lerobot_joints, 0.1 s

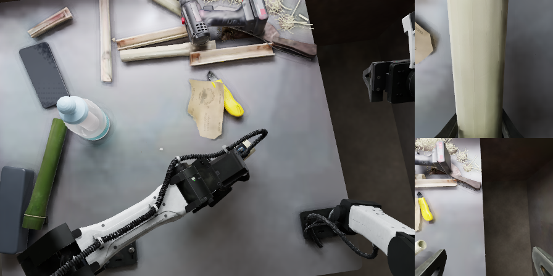R joints -13 77 99 -83 -6 -10, 281 -354 312, 50 0 -87, -1 -100 -1, 94. L joints -66 97 64 -44 -2 -9, 148 -3 65, 13 -20 -97, -84 -55 0, 39. Camera 97 18 949, 17 -2 -99, -14 -99 0
{"right_j1.pos": -12.7, "right_j2.pos": 76.7, "right_j3.pos": 99.0, "right_j4.pos": -82.7, "right_j5.pos": -6.4, "right_j6.pos": -10.3, "right_grip.pos": 100, "left_j1.pos": -66.0, "left_j2.pos": 96.6, "left_j3.pos": 64.5, "left_j4.pos": -44.3, "left_j5.pos": -2.4, "left_j6.pos": -8.7, "left_grip.pos": 41}

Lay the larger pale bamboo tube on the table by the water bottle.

{"right_j1.pos": -12.7, "right_j2.pos": 76.7, "right_j3.pos": 99.0, "right_j4.pos": -82.7, "right_j5.pos": -6.4, "right_j6.pos": -10.3, "right_grip.pos": 100, "left_j1.pos": -65.5, "left_j2.pos": 96.4, "left_j3.pos": 64.2, "left_j4.pos": -44.3, "left_j5.pos": -2.1, "left_j6.pos": -8.4, "left_grip.pos": 29}
